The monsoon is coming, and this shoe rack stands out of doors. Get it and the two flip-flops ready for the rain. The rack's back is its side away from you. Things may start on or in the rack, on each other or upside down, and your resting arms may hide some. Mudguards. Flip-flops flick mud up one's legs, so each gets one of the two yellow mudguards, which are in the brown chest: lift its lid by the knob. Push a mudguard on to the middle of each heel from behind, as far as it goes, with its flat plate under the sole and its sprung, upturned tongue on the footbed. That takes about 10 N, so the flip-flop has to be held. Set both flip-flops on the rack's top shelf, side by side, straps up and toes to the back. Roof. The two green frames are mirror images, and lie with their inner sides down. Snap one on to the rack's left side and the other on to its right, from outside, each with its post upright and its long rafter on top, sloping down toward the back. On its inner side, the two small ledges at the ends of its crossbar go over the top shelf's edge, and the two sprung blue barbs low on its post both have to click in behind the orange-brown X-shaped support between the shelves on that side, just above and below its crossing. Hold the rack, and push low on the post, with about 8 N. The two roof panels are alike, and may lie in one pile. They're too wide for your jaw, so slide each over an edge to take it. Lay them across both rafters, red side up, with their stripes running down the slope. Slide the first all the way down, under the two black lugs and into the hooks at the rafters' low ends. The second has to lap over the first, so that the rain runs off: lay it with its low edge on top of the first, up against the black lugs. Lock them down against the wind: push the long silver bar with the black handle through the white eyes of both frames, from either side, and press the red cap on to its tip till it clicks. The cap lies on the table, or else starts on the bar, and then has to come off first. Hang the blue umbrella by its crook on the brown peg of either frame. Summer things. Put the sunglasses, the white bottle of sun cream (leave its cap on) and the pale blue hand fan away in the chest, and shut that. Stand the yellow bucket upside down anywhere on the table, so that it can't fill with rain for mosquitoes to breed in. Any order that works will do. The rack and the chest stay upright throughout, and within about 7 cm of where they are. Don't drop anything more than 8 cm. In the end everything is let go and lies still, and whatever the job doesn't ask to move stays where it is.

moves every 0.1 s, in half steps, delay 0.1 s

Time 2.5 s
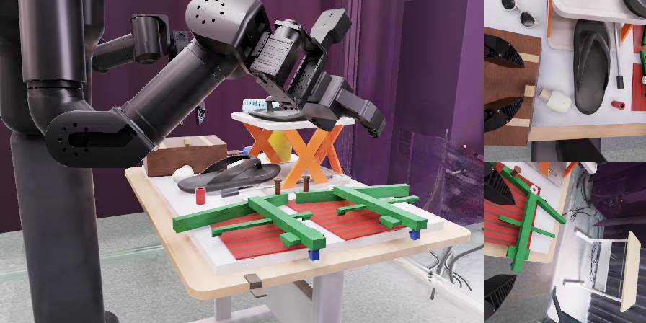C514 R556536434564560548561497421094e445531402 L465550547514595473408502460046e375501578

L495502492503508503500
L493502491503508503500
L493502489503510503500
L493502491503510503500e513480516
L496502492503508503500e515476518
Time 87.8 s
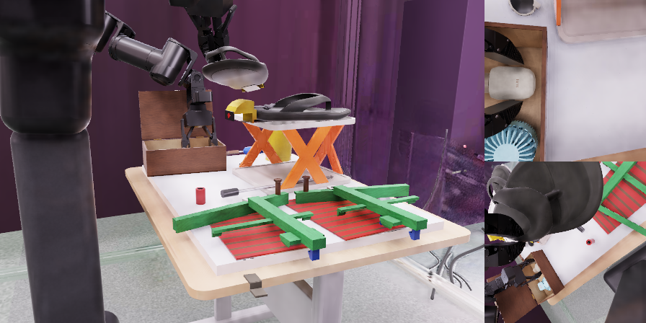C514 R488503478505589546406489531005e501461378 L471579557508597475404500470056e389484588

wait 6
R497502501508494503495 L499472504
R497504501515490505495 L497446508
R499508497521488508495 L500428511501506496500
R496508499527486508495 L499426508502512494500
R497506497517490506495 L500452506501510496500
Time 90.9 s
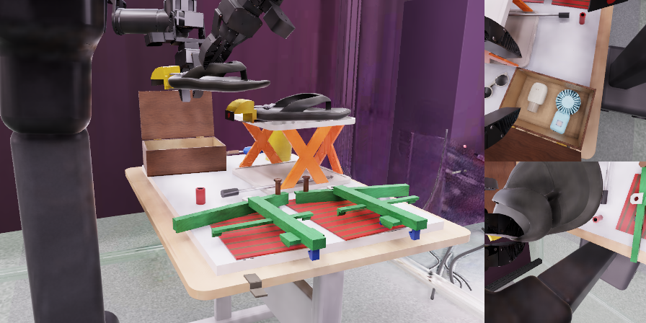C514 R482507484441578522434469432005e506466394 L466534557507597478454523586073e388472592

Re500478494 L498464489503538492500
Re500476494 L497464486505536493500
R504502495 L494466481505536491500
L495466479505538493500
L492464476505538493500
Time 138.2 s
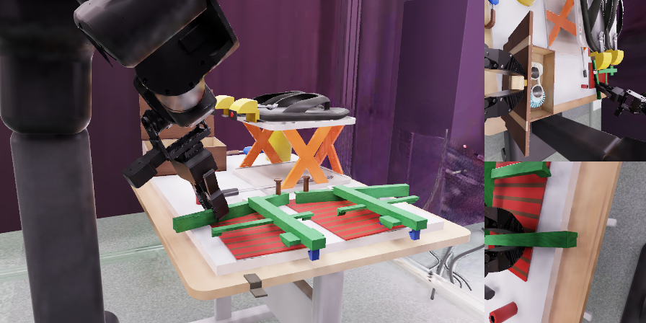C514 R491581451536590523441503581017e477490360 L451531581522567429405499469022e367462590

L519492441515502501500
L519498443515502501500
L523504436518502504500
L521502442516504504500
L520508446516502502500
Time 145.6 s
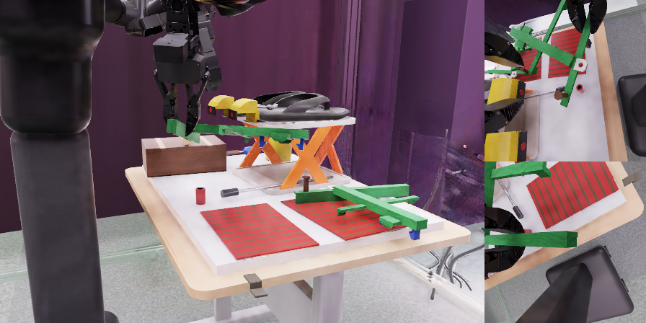C514 R473538454495598518400494505017e499472378 L488521495530592475479532592049e425473582

R504498501e503482497 L541514453502520482500
R504498501e503480497 L532514454503518486500
R507496498 L532516459502516488500
R503496499 L541518451502518484500
R503496499 L538518454502516484500
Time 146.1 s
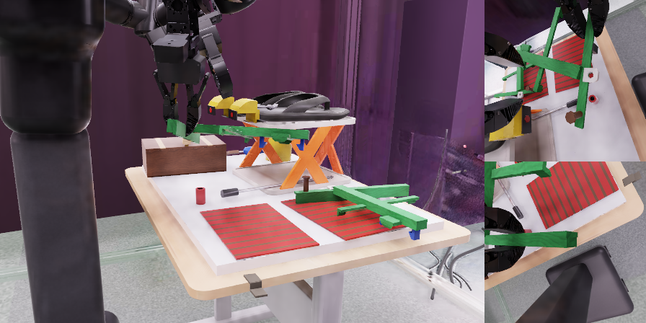C514 R473538454495598518400494505017e499470378 L498524484540587471500532595049e434475576

R502496501 L534518455503516486500
R502498501 L530518458503516486500e528520470
R504498501 L526516463502514488500e522518474
R504498501 L522514470501510492500
Re501484496 L513508483499506496500
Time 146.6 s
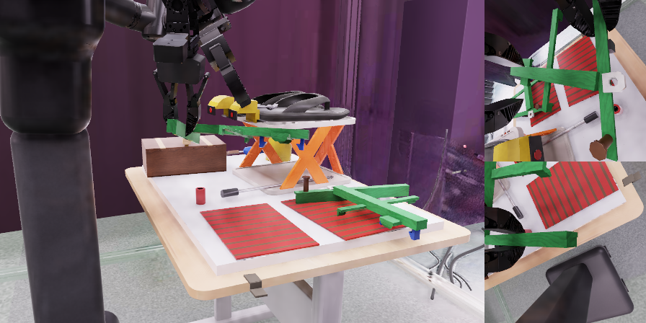C514 R473538454495598518400494505017e500470378 L506527474547582468515529595049e441477569

Re501482496 L509508486499506496500
R505496498 L512508485502506494500
R503496499 L508508484501506496500
R502496501 L507506486
R502498501 L508506490501504498500
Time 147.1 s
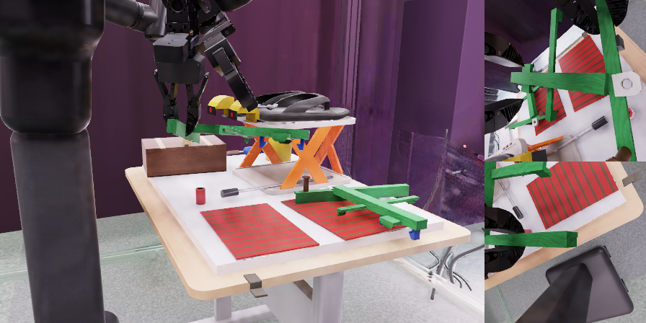C514 R473538454495598518400494505017e500468378 L509528471548581466520528594049e443478567

L506506489501506496500
R504498501 L508506490499504496500
R504498501 L506504489499504496500
Re501484498 L503504492
Re501484498 L499504496
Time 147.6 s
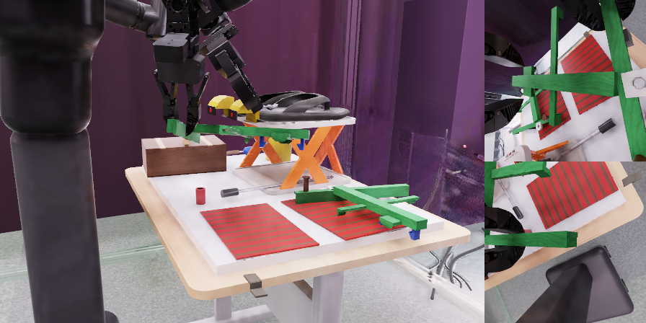C514 R473538454495598518400494505017e500468378 L511529469550579465524527593049e444478566

R504496499 L499504497
R503496499 L498504499
R503496499 L499502497
L499502497
L496504499
L496504499
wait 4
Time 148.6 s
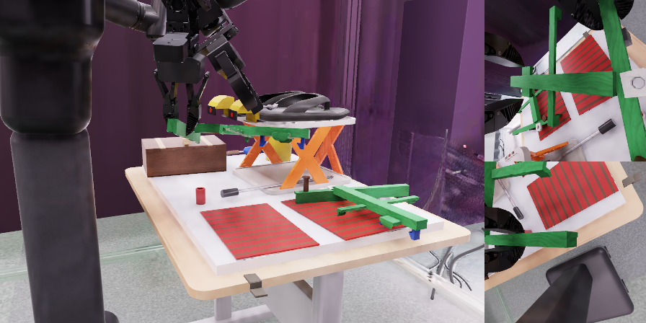C514 R473538454496598518400495505017e500466377 L511529469550579464525526593049e445478565

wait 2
L509512493
L517524487
L516530487
L515526488
L512522490
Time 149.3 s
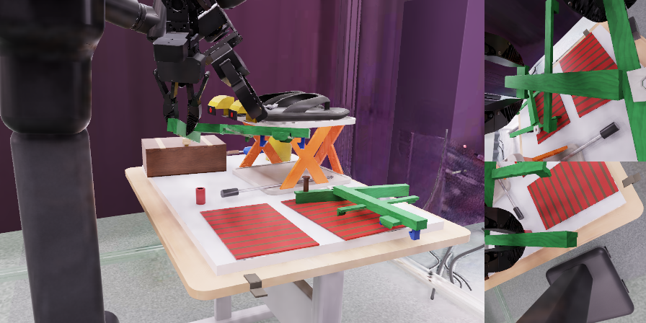C514 R473538454496598518400495505017e500466377 L514534466550579464525526593049e446480563

L507512494
L506510496501500503500
L508510495
L507510494
L507508494
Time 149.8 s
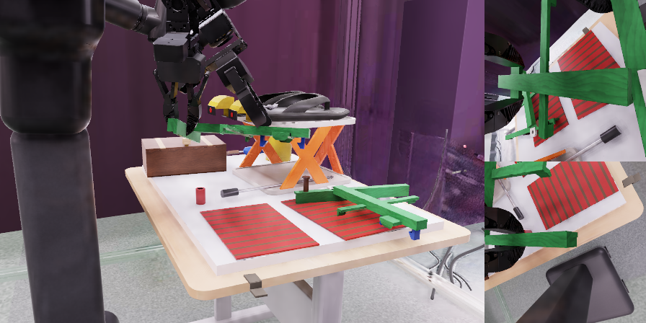C514 R473538454496598518400495505017e500466377 L516537465549580465524526593049e447481560

L507510494
L507510494
L503506497
L501502498500500500460
L501502498500500500460
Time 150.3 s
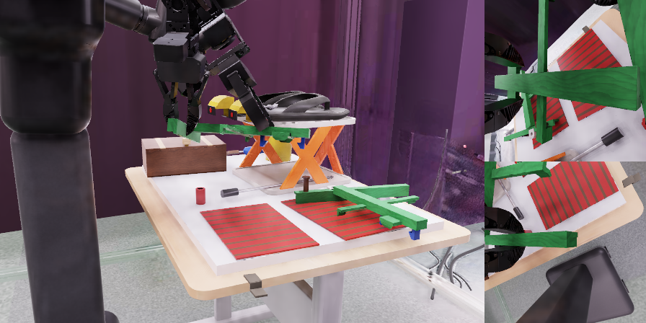C514 R473538454496598518400495505017e500466377 L517539464549580465524526593041e448481559

L501500498500500500460
L500500500500500500475
L500500500500500500475
L501500498500500500475
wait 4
R500500500500500500526
R499500502500500500526
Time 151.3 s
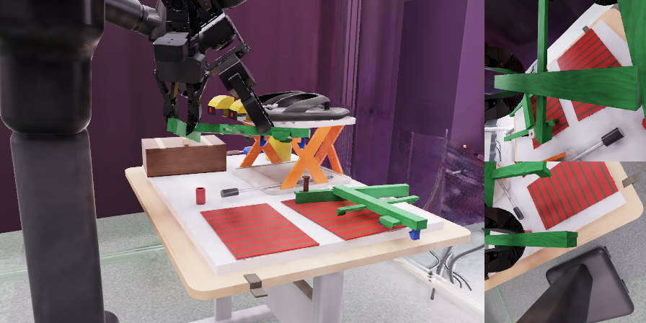C514 R473538454496598518400495505019e500466377 L517539464549580465525526593026e448481559

R500502500500498500522
R498502499500498500509
hold
hold
hold
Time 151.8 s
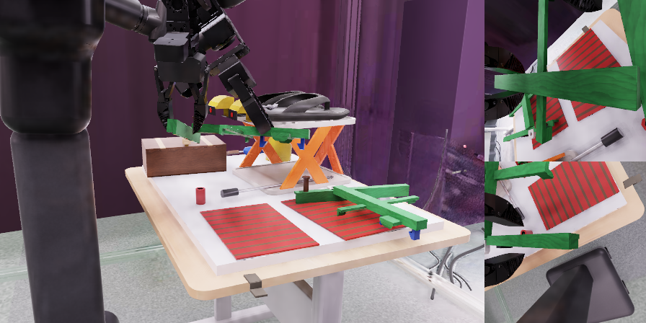C514 R473538454496598519400495505041e500465377 L516539464549580465525526593026e448481559

hold
R500476494
R502452490
R510442491
R508440490
R512450490 L525490507496492505490
R516458491 L550482514492482510490
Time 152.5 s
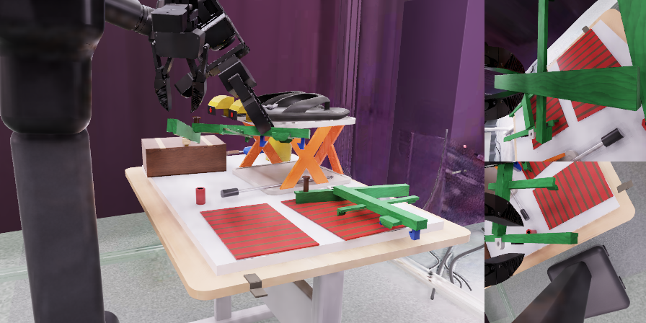C514 R474525451495598518400494504041e499458375 L518539464548580465522528593026e449481558

R516468491 L567474520490476509490
R518474492 L567474520488476509490
R515480493 L558476517490480509490
R519480494502510501500 L549468524490478511490
R522480493504520499500 L545458534487474512490
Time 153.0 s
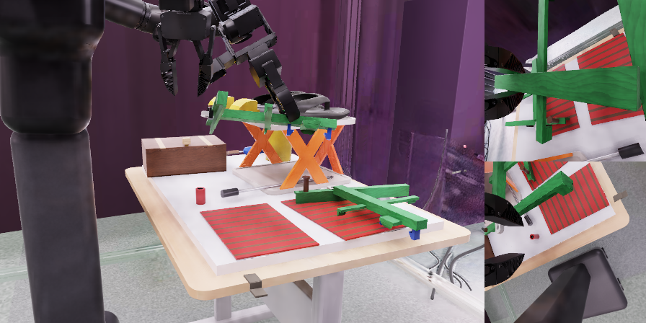C514 R477518449496598519400494507041e497454372 L533533469547582467500538593026e452479555

R519486494503516499500 L537466528491478507490
R517490494504518499505 L521464535491480507490
R522490493506528500505e471488464 L509458544489478513490
R520490492504524499500e475488470 L511460545490480509490
R522494493503524499500 L501462543490480509490
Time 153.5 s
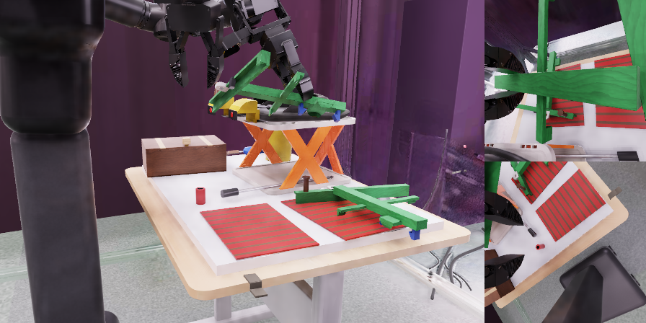C514 R483515448501597524404495526045e492452364 L539523479546583468477545586026e451477558

R528496493504528499500 L490460550489476513490
R522496493504522499500 L494466540490482509490
R524498494504524499505 L488468538488484510490
R528500493506528500505 L480466548486478514490
R524500492504524501500 L486468544490482511490
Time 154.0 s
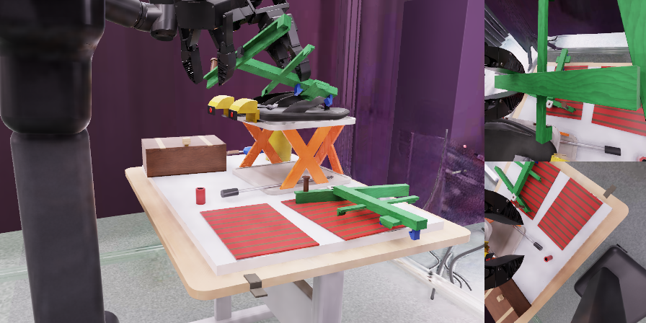C514 R490514447508596527413494548048e486453358 L536514492542585469455550574026e446476564

R526504493504524499500 L481470540490484511490
R532506495506528500500 L478466549488480515490
R526506493504522501500 L484468545490482511490
R528506493504524501500 L484472545488482510490
R536508494504528499500 L478474554486480516490
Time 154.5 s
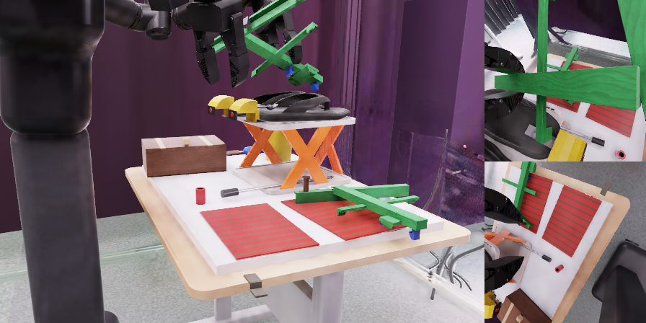C514 R497515446514595529425491566049e481454353 L531506503538586466438550561026e440475571

R530510494504524499500 L486478550489482513490
R530512494503524499500 L490480550490484511490
R534514493503526499500 L487480559487482512490
R530512494503524499500 L490480562488482510490e475508516
R530514494501524498500 L491484560487482512490e477508515
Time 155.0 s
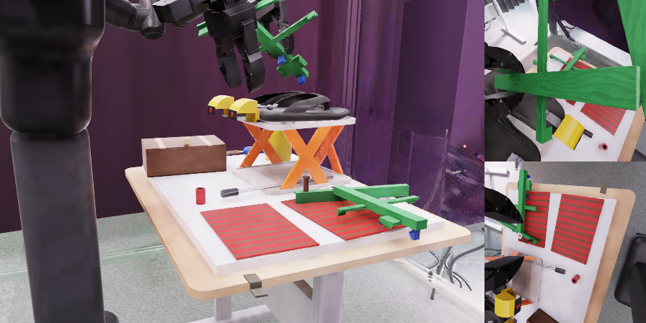C514 R506517445522593528442490581049e478455351 L528500518533587463424548544026e434474576

R532516495501524498500 L492488563484482513490
R531516496500524500500 L495488573487480512490
R534518495500524500500 L495490571487482512490
R533518497501524498500 L495490571487482512490
R534520495499524497500 L497492573487482512490
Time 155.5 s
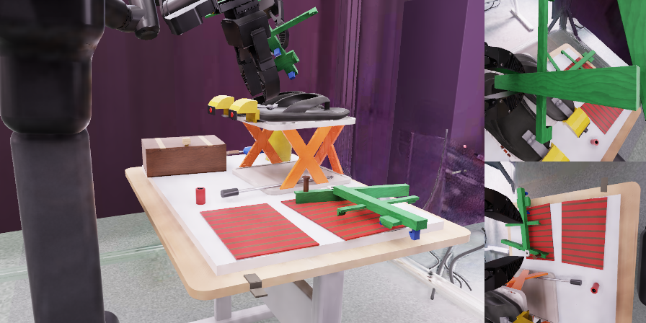C514 R516520444530593523462490592049e478456351 L526498535529585457413542524026e429474580

R518514498498514499500 L498494546491488507490
R520514499498516499500 L498498546491488507490
R532518499499522497500 L496502558488486510490
R535522498499524497500 L496504575485482512490
R535524498497526497500 L492514569483480511490
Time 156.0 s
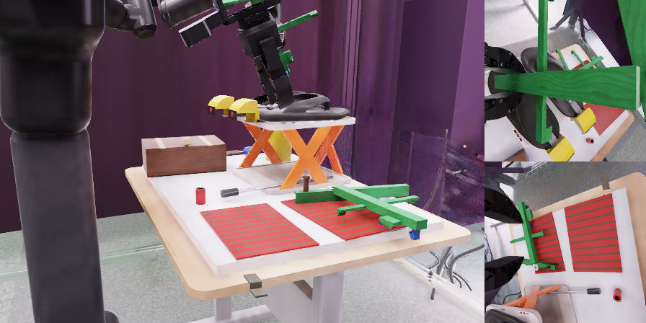C514 R523524443536592515480492598049e481458353 L525497550528583452407536508026e426473582

R537526499497526497500 L490524567483480513490
R532526499498522499500 L489528558485482512490e486496510
R533526497496524499500 L488536549485484512490e481500510
R535526498497526497500 L485548548485484512490
R533526502497524497500e523526525 L484556543485482512490
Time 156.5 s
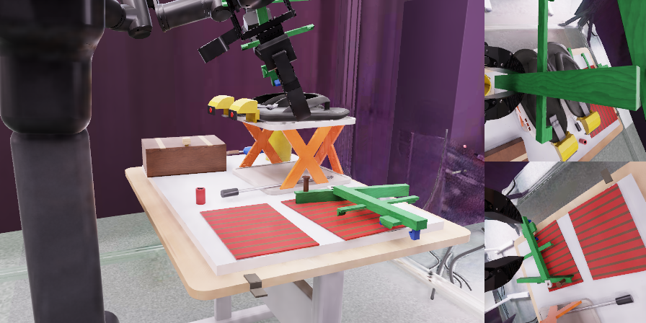C514 R533530443542591504503494600049e486461359 L522505564528578444404526488026e422475584

R532526499496522499500e523528525 L481564534486484510490
R531526503498522499500 L481564523486486508490
R533524502497524497500 L478568520486486510490
R523518502497516497500 L484548513489490507490
R521520501496514499500 L486550508492492505490
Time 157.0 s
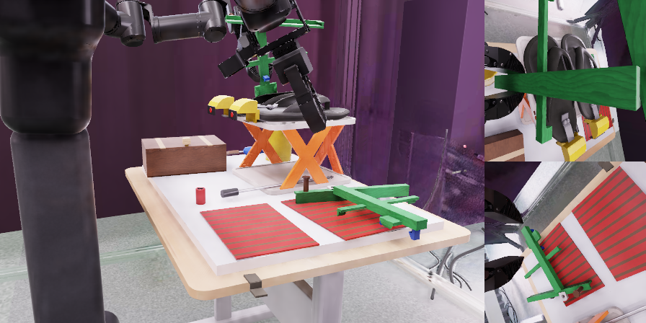C514 R541535444544590493522496597049e492466366 L518521570529574439405515473026e417480584

R528524500496520499500 L484558503490490505490
R532528501496522499500 L479572505487488506490
R522520499496516499500 L483550505492492505490
R521518501497516497500 L486550503492494505490
R527524501497520497500 L487558502490492505490
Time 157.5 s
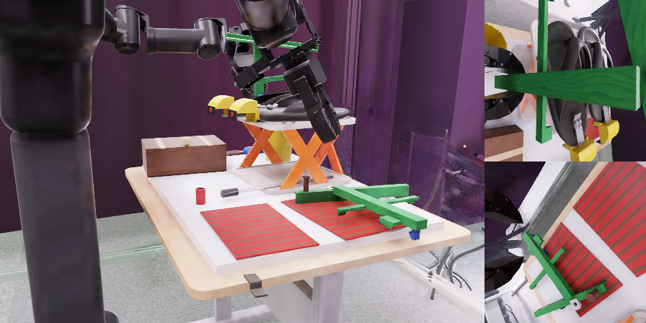C514 R548540444544588483539498592049e497470373 L515534571531570435407509465026e414486583

R529530502496522499500 L480576501489488507490
R522520499496516499500 L485550499492492504490
R525524503496520499500 L488548491492494505490
R537532505495528496500 L495556483490492505490
R528528504495522496500e520506550 L493552485492494504490
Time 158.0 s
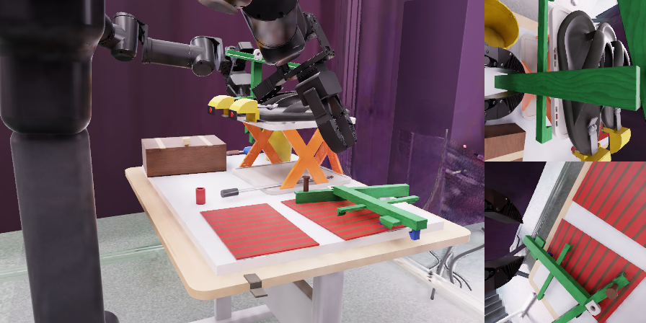C514 R555546446541587472557500582049e501474384 L512549571534566433410502457026e413491581

R529532502495526496500e519504558 L495524492
R543534505493534495500 L501504498e500510494
R543542509493536495500
R540542508493536495500
R521528501494522498500
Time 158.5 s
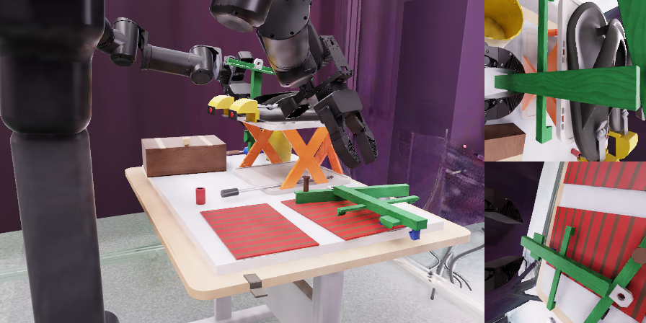C514 R564555448534584457578500563049e505478402 L511553570534565432410500456026e413494580

R520522503494520498500
R523524502495524496500e501504568
R518526509497522497500e500502570
R520510499495512496500
R515508501497508497500
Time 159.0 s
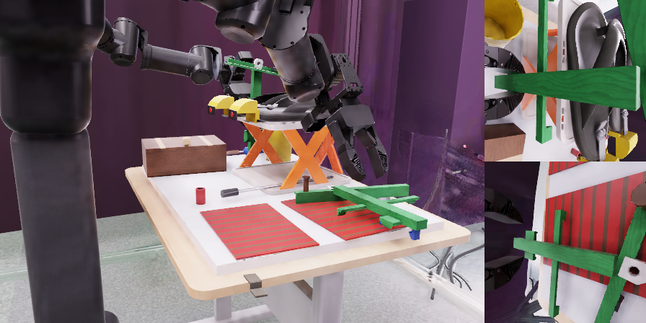C514 R568561450528582449587501549049e505481417 L511553570534565432410500456026e413494580

R512512502498508499500
R509514503498508499500
R510510502498506499500
R509510503500506500500
R509510503501506498500e495496530
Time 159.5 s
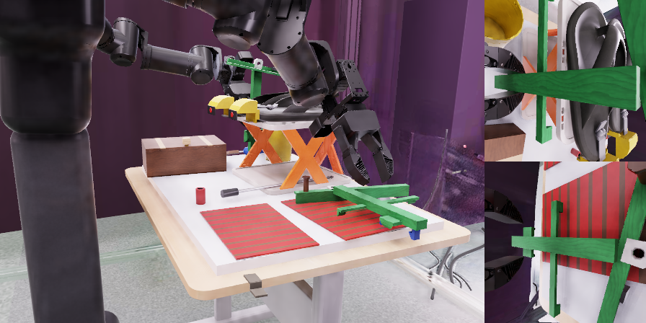C514 R571563451525581447590501544049e503483425 L511553570534565432410500456026e413494580

R508510503499506497500e495496532
R511500500
R507500498
hold
hold
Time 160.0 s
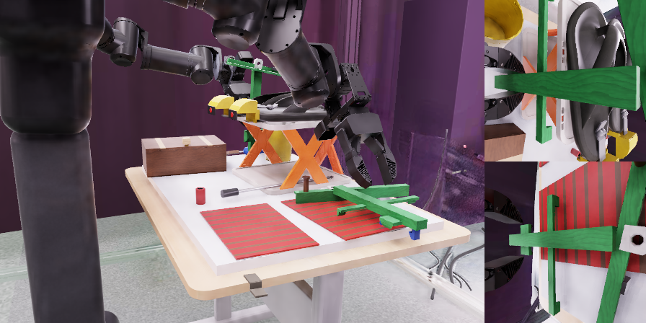C514 R572565451525580446591500541049e502484429 L511553570534565432410501456026e413494580

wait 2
R503514491
R507526481
R506530477
R507526481
R505520485
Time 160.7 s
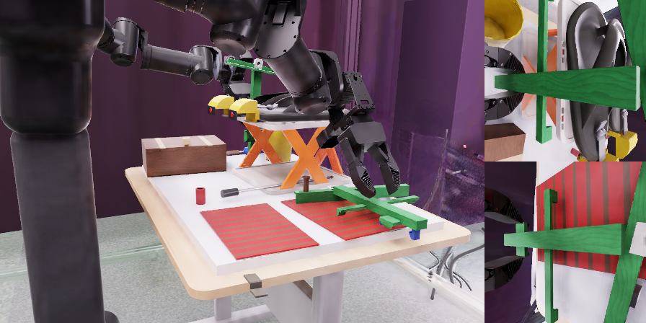C514 R574570447525580446591500542049e501486429 L511553570534565432410500456026e413494580

R503512492
R504510495
R504510495
R503510491
R503510492
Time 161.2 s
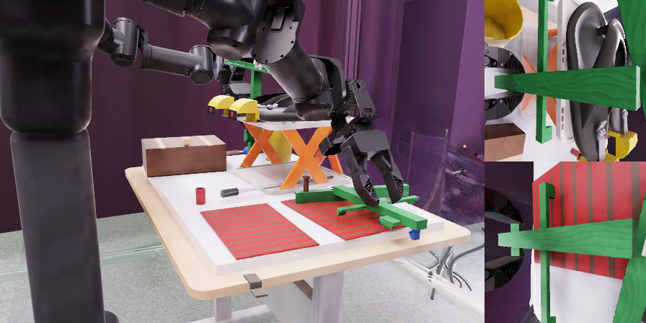C514 R575573445525580446591500542049e500488430 L511553570534565432410500456026e413494580

R502510494
R502510494
R502506494
R501502498499500502460
R500500500501500503460
